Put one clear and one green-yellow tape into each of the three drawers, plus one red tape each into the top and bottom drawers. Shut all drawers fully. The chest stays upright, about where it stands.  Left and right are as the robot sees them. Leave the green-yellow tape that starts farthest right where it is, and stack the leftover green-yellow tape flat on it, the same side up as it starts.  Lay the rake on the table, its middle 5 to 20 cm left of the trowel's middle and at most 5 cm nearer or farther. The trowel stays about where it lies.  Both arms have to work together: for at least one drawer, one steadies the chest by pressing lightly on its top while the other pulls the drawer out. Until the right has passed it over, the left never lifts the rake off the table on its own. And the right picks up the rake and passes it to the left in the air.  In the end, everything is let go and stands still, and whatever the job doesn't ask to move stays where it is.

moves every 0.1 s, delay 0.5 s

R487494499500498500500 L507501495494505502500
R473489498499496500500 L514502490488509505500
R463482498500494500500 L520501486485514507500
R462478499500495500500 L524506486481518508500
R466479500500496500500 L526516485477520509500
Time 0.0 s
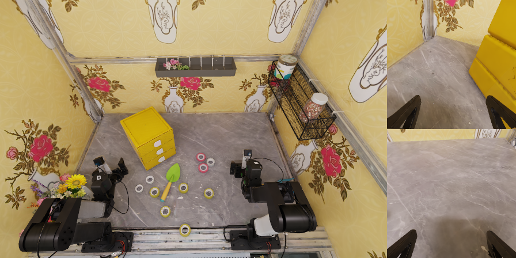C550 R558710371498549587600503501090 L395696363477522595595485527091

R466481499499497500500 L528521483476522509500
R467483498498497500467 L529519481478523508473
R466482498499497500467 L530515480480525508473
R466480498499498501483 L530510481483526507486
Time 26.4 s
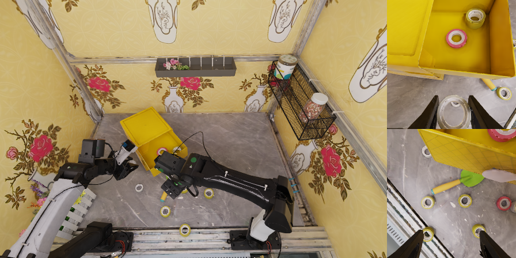C550 R478674325471592527562496578072 L435667346548572550567507426040

R504509479501503505500 L515498507492498510500
R506514473501503504500 L522499514493499510500
R506515471500503504500 L525502517493499510500
R506516472500504504500 L513502510495498507500
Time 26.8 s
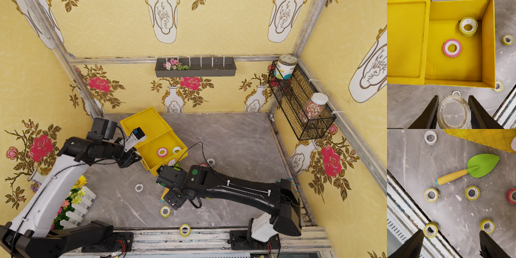C550 R481680317473593526562497578072 L442657350540583540561508422040

R506516473500504504500 L503499502497497504500
R505515475500504505500 L495495496500497502500
R504511479500504505500 L495491496
R503508484501505505500 L497491497
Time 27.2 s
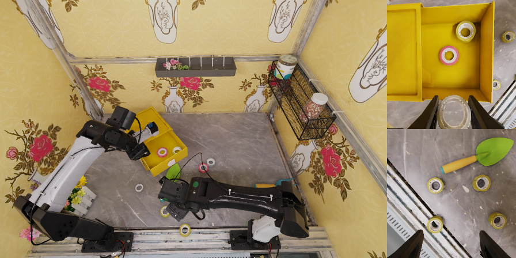C550 R483686309474594524562497578072 L449657355531590531559508419040

R500502491501504506500 L498491497
R500501493501504506500 L499491498
R501500494501503505500 L500492498
R501501493501502504500 L500493498
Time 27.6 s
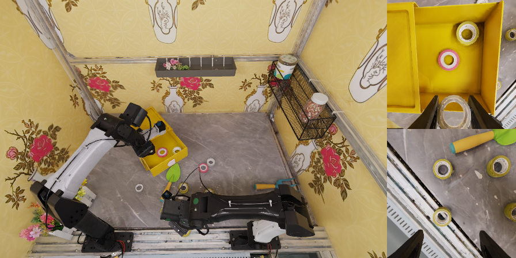C550 R486694300477595522562497578072 L452659357525593527559507419040

R501501493501502504500 L500495498
R502501494501502504500 L500498499
R502501495502502504500
R502501495502501504500
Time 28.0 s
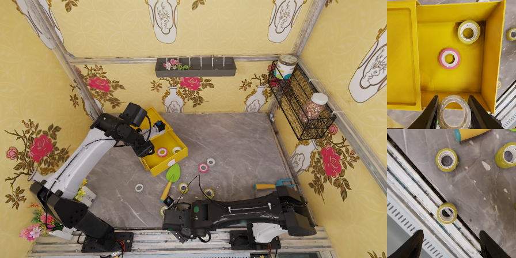C550 R487698295477595522564498577072 L451659357524593527560508420040

R501499496502501504500
R500498498501501504500
R499496500501501504500
R500496501502501504500
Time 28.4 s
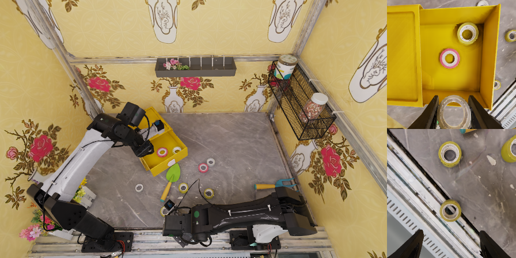C550 R488700292477595521565499576072 L451657356525592529560509420040

R500496501502501503500
R501496501502501503500
R501496501502501503500
R501496501501501503500
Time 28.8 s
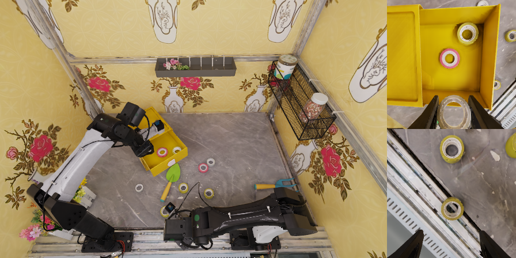C550 R488701290477595521565499576072 L451657356525592529560509420040

R500497501
R499498501
hold
hold
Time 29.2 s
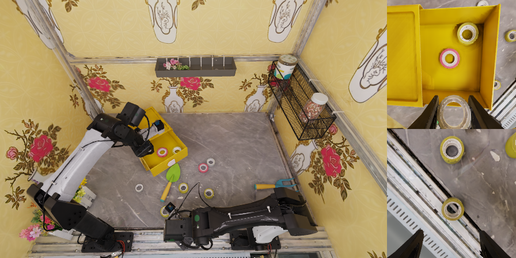C550 R488701290476595521565499576072 L451657356525592529560509420040

hold
R499511502 L503515500497501501500
R498522503 L505529499494501502500
R497531504 L506541500491501504500
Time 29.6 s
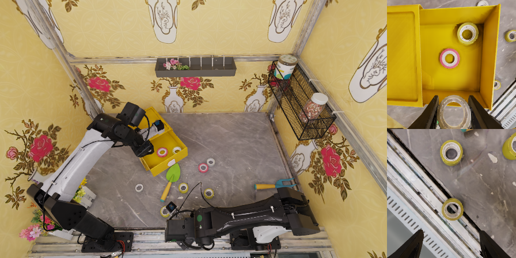C550 R488700291474594522566501575072 L451657356525592529560509420040

R494534504 L507545503490501504500
R491533505 L507542506490500504500
R489530505 L506539506491500504500
R489526505 L505532504492500503500
R489523504 L504527502493500502500
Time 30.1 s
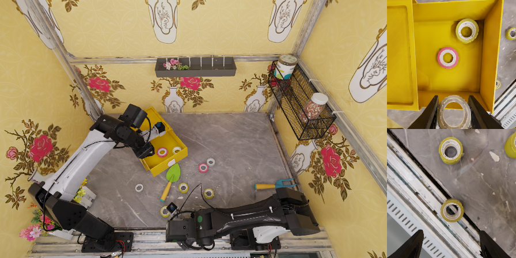C550 R489703291474594522566500575072 L452661355524594526559507420040

R491515503 L503519501495500501500
R493508502 L502514500496500501500
R495504502 L502510499497500500500
R498504502 L502509499497500500500
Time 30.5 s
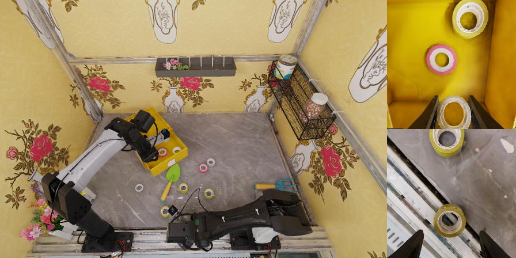C550 R489714292475594523567499575072 L453673356519597517558502419040

R500504502 L502509499497500500514
R501505501 L502509498496500501509
R501505501500498498490 L501509498497500501505
R501504499499499498490 L501507498
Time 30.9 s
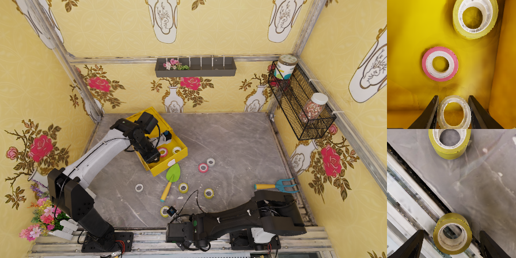C550 R486717292473594523566501575072 L453676357518597514558501419040

R500502499499499499476 L500496498500500499500
R500501499499500500481 L499486499503500497500
R500500499500500500490 L498474498506499496500
L497462498509499495500
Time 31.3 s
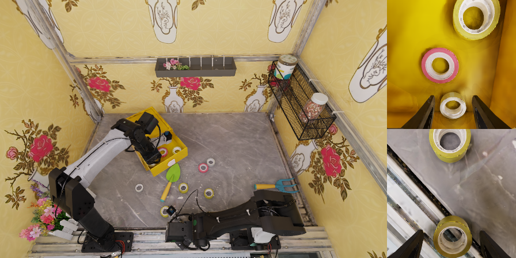C550 R486718293473593523566501575072 L454677357518597514558501419051

R501494499 L495448497513499493500
R501488498 L493438497515499492500
R502486498500500500506 L492445496513499493500
R503473497 L500456486510497499500
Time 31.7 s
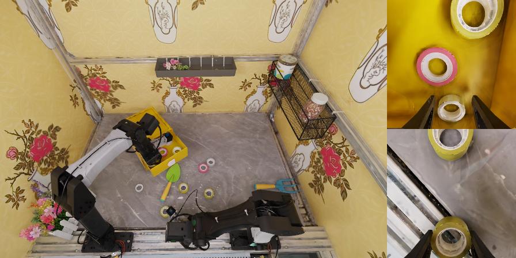C550 R486719293474594522566500576047 L454679357518598512558499419050

R503460496 L507467477507494504500
R508455506 L513476470507492507460
R516459516 L513480468507490508460
R519474515 L502484479507489507469
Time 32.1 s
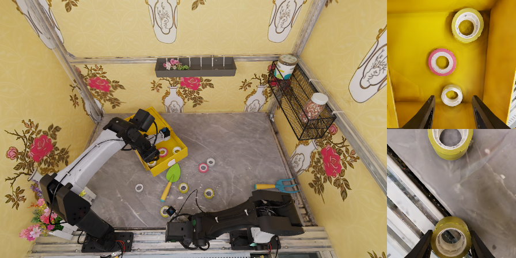C550 R487719293475594522566500576047 L454667357523595522558504419050

R522482521500501498500 L501487482508488507489
R523487524 L504490481510487507500
R526487531 L509497478511487508500
R528489532 L511505478511487508500
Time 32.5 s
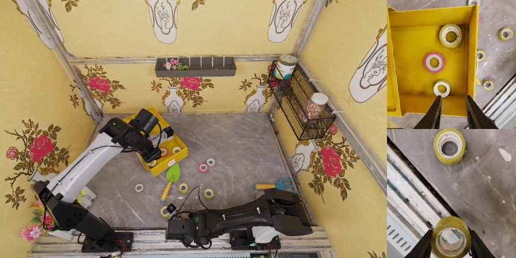C550 R488709293473594522566501575047 L460660349521594527558510419022

R528492530501497498500 L503518488510485508500
R527493529501496498500 L498528496509485509500
R526494528500495498500 L494533508510485508500
R526493529500495499500 L494532516511486506500
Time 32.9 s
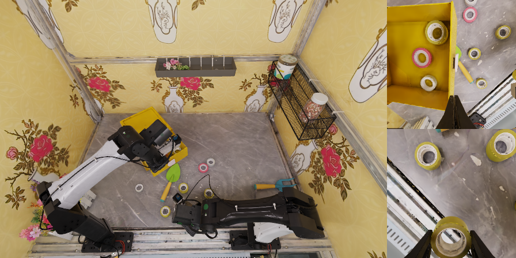C550 R494704302474594523569501573047 L466660341513594531561517423000

R525493528500495500500 L491520525511490503500
R524493528500494500500 L488507530510493501500
R523492527500494500500 L488496531509496499500
R521492527500494500500 L485493530508497500500
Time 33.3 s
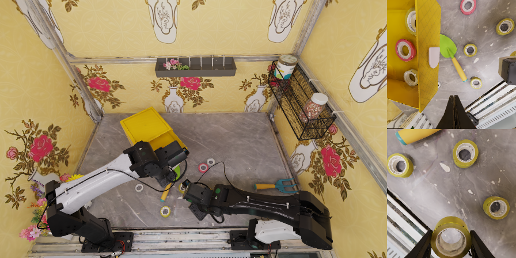C550 R502701314475594525571500571047 L470668332501593536565526429000

R511491517501494501500 L482492529507500501500
R501491508501493502500 L479491530506501501500
R494491501501494502500 L475490535506501501500
R493491500501496502500 L473488537505502501500
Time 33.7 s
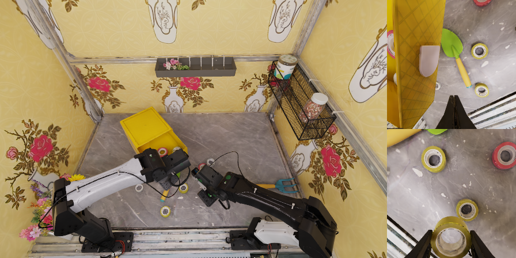C550 R511700326477594525572499569047 L468677336494592539570532436000

R494491501501497502500 L472487538505503501500
R494491501501498502500 L473487538505503500500
R495493501 L474488538505504500500
R497496500 L475488539505504501500
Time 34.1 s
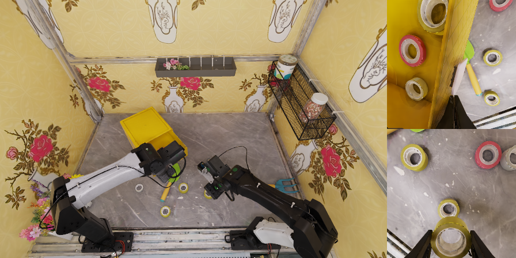C550 R517700332478594524571499571047 L463678344493591540572533439000

R499498499 L478488537505504501500
L481488535505504501500
L486489530505503501500
L488489527505503501500
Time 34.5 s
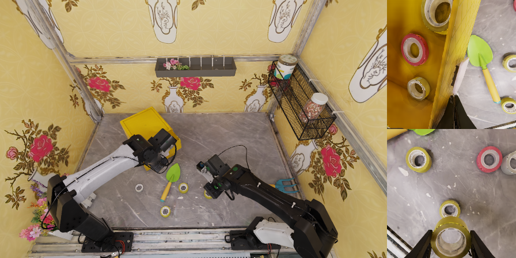C550 R516699332476594525569499572047 L455678355493591541573533440000

L491489523505503501500
L492489521505502500500
L494489517505501500500
L496489514505501500500
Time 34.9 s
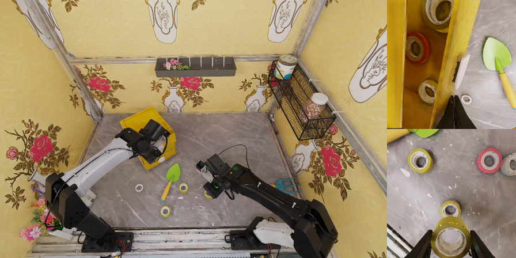C550 R516698332475594524569499572047 L448677363493591541572533439000

L497489512505501500500
L498489511505501500500
L497489511505500500500
L497490510505500500500
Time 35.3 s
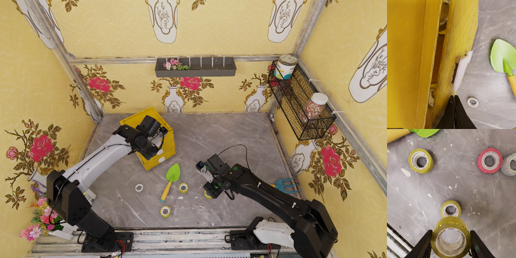C550 R515698332475594524569499573047 L445677368493591541571533438000

L497491509504499500500
L497493507503499501500
L504494498503499501500
L510497487502499501500
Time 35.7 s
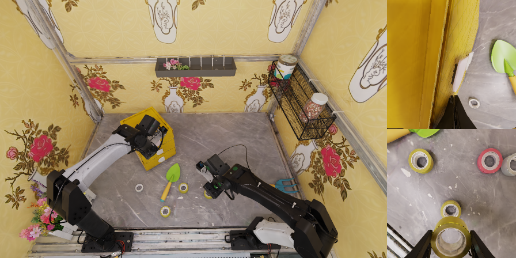C550 R515698332475594524569499573047 L444677369494591542570533437000

L515499477
L519500469
L512486471502494494500
L502471477503488488500
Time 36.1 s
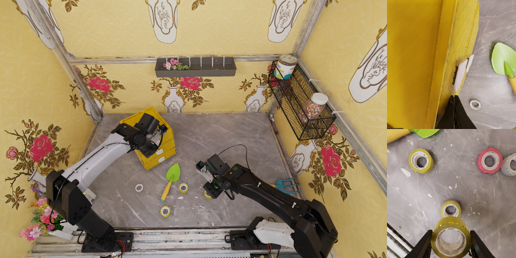C550 R515698332475594524569499573047 L445675370495590543570534437000

L495472483503488490500
L490467492502488488500
L486467499501489488500
L484467502500490487500
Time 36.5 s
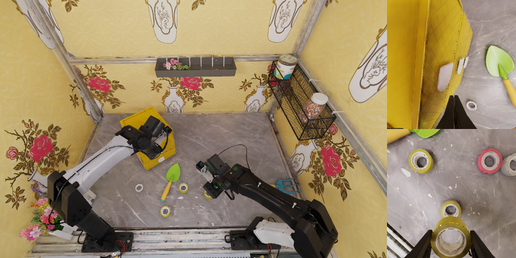C550 R515698332475594524569499573047 L451674367495589546569536437000

L482472506500491487500
L483479508499493486500
L481487512499493486500
L482492516499494486500
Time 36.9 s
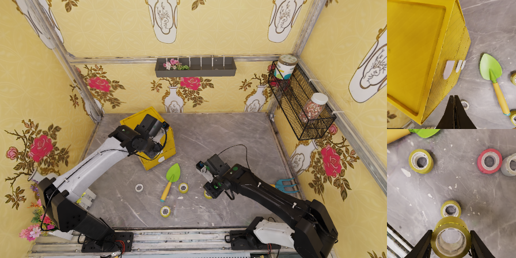C550 R515698332475594524569499573047 L451665366500586551578532447000

L493497509498497489500
L498500511499499489500
L500502513499499489500
L499503514499499488500
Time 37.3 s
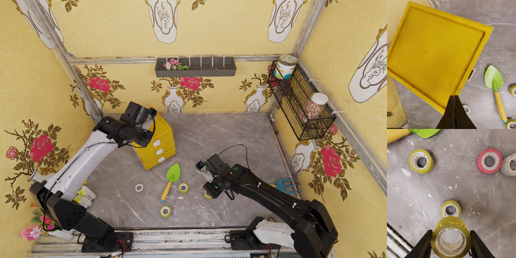C550 R515698332475594524569499573047 L443655373503583556588525459000

L500503511499499491500
L503503508500500491500
L506504506500500491500
L504505506500500490500
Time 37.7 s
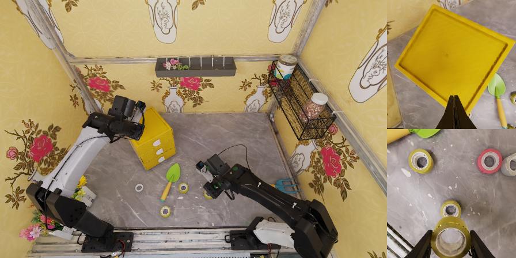C550 R515698332475594524569499573047 L436652378506581558592517466000

L503509505499499491500
L504512503498499491500
L505512502497500492500
L505511502497500492500
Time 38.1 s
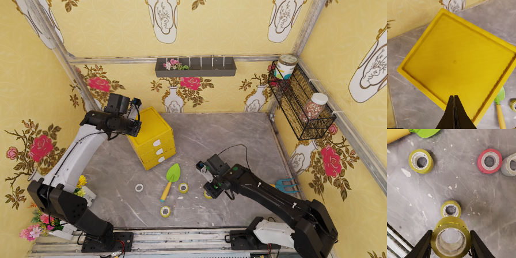C550 R515698332475594524569499573047 L432653383509580559594512469000

L505511501497500493500
L507512499497500494500
L508512497496501495500
L508512496496501496500
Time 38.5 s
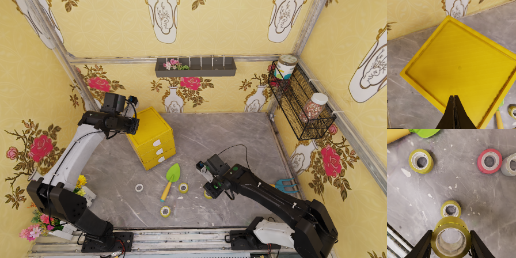C550 R515698332475594524569499573047 L431653385512578561595508471000

L508511496496501496500
L508511496496501496500
L507511496496501496500
L506509496497501497500
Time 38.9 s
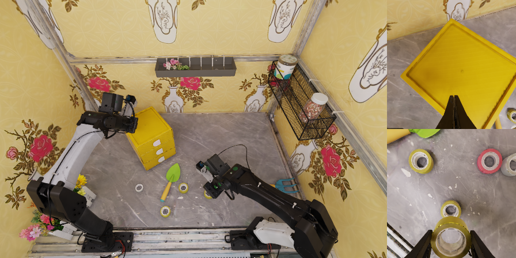C550 R515698332475594524569499573047 L430653387514577563596504473000

L505506497498501498500
L503502498
L502500499
hold
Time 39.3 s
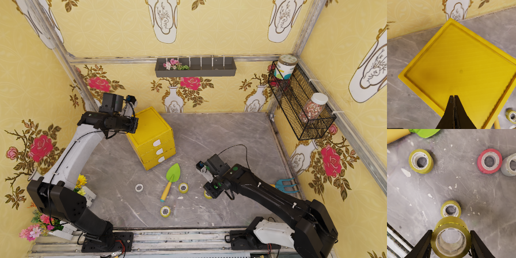C550 R515698332475594524569499573047 L430654387515577562596503473000

hold
hold
R498511501
R496523503
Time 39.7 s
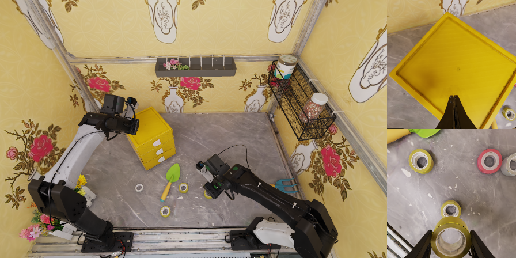C550 R515698332475594524569499573047 L431656386517578560596500473000

R496531503
R499537501
R500532501
R499526501
R500520501
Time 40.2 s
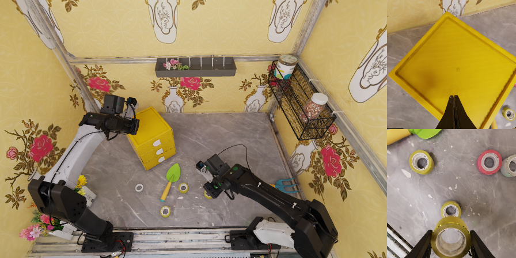C550 R515698332474593525569499573047 L431656386517578560596500473000

R501518499
R502516498
R503516497
R505516496497501498500
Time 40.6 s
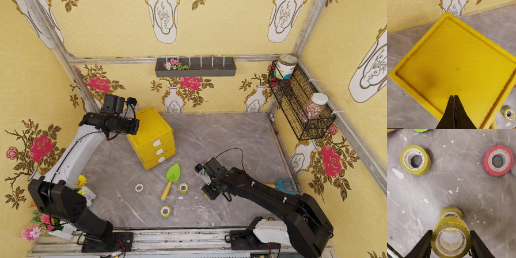C550 R514706333475593525568499573047 L431656386517578560596500473000

R505517495497501498500
R506517495497501498500
R506517495497501498500
R506515495497501498500
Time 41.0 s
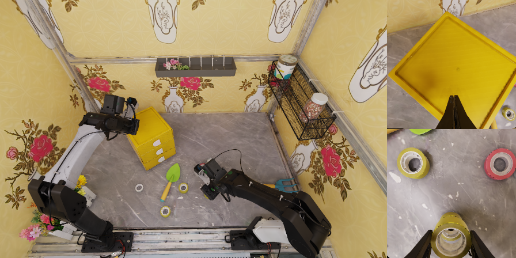C550 R513708334473593526568499573047 L431656386517578560596500473000

R505514495497501498500
R506513495497501498500
R506514494496501498500
R506514494496501498516
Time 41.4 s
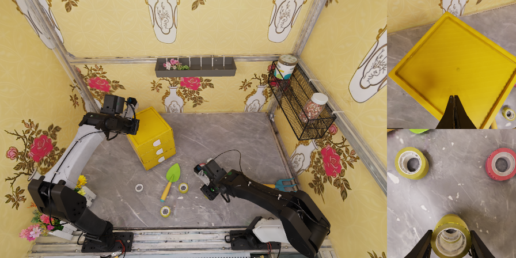C550 R512710334473593527568499573047 L431656386517578560596500473000

R507514494496501497517
R505511494497500498510
R503506496
R502496497
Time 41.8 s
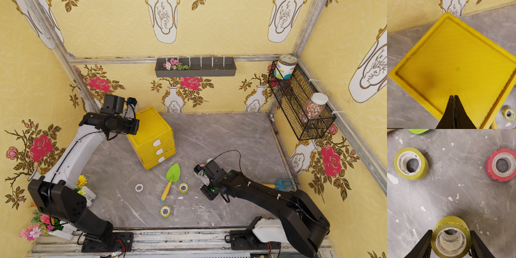C550 R512710335472592527568499573047 L431656386517578560596500473000

R502487498
R503474496
R504461496
R493456504506502505500
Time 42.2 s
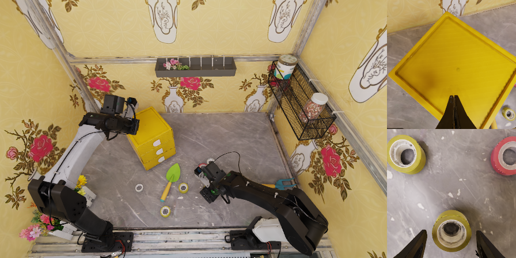C550 R513713333475594525568499573063 L431656386517578560596500473000

R485460509511503508500
R478472513513505509500
R471477519514505510500
R465478527516506512494
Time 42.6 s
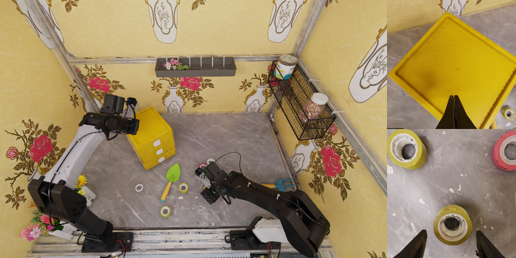C550 R514711332475594524568500573063 L431656386517578560596500473000

R463479532517507512494
R460480533517507513500
R459478534518506514500
R459476535519506514500
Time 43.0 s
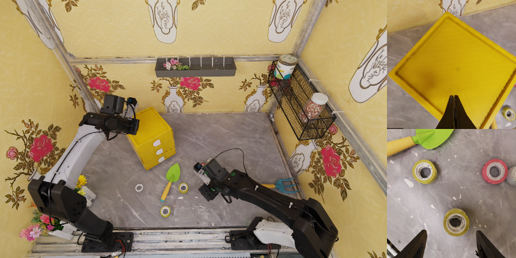C550 R510701333468589531569500572063 L431656386517578560596500473000

R458474536519506515500
R458473535519506515500
R457471536519506516500
R456468536520506517500
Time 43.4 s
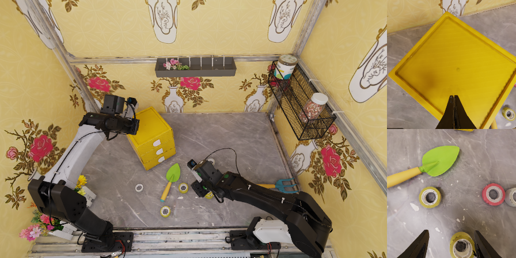C550 R501700338463583541572498570058 L431656386517578560596500473000

R455466536520506518500
R455465535520506518500
R456464534519506518500
R467466527516505515500
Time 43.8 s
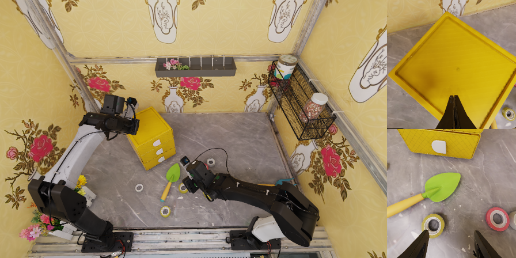C550 R489699346456573553574496567058 L431656386517578560596500473000

R470467525515505514500
R473469523514504513500
R472471522513504513500
R479475517511503510500
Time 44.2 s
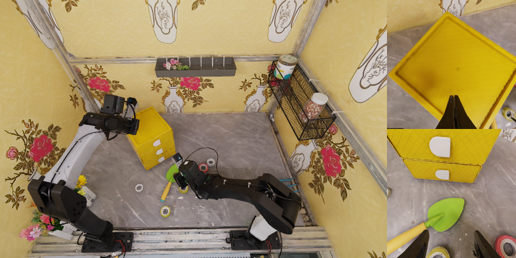C550 R478698354451560563577496564058 L431656386517578560596500473000

R481475514510503509500
R483475513510503509500
R482477513509502508500
R484479512508502507500
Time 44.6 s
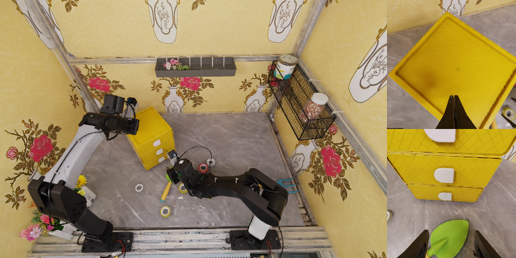C550 R470695359447548570579498562058 L431656386517578560596500473000

R485480512508502507500
R486480511508502507500
R486481511508502506500
R487482509508502505500
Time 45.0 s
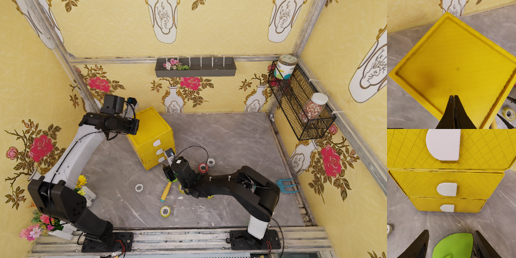C550 R465693362445541573580499560058 L431656386517578560596500473000

R489481508507502505500
R492482506506502504500
R494483505505502503500
R494484505505501503500
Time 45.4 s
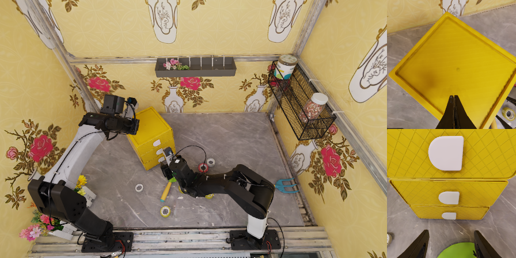C550 R463692364444537574580500560058 L431656386517578560596500473000

R494485505505501503500
R495487504504501502500
R497493502
R499498501
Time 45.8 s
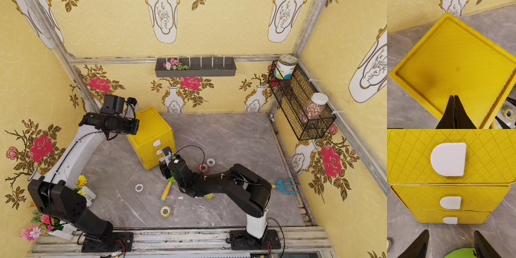C550 R461691365444535575580501560058 L431656386517578560596500473000

hold
hold
hold
hold
